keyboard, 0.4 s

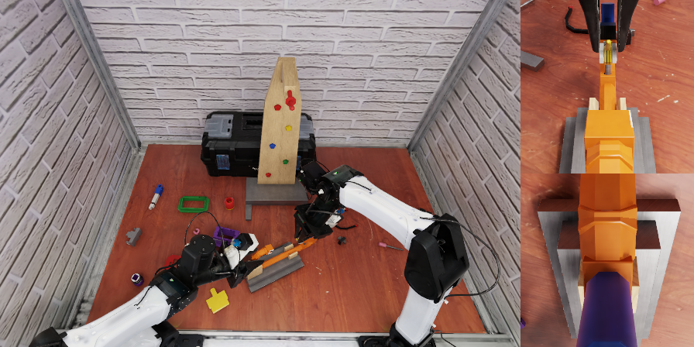R 123 759 379, -35 92 -17, 45 1 -90, 14. L -3 748 316, 83 38 41, 45 0 -89, 35. Camera 887, 1 78 63, 100 -1 0

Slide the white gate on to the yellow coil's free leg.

R> d10 r32 w3 i2 q2 j1 z2 L> a34 r12 s6 q2
